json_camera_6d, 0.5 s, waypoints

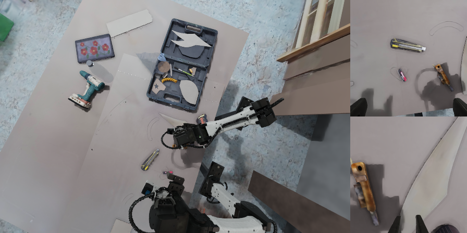R 52 94 841, -24 7 97, 10 -99 10, 17. L -48 280 598, -42 -13 90, 45 -89 9, 94. Camera 938, 0 -9 -100
{"right": {"position": [0.052, 0.094, 0.841], "rotation": [-0.967, -0.115, -0.227, 0.095, -0.991, 0.097], "gripper": 0.017}, "left": {"position": [-0.048, 0.280, 0.598], "rotation": [-0.786, -0.441, -0.433, 0.451, -0.888, 0.085], "gripper": 0.094}}

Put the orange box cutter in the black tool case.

{"right": {"position": [0.065, 0.160, 0.825], "rotation": [-0.980, -0.055, -0.189, 0.037, -0.995, 0.098], "gripper": 0.016}, "left": {"position": [-0.048, 0.280, 0.598], "rotation": [-0.786, -0.441, -0.433, 0.452, -0.888, 0.085], "gripper": 0.094}}
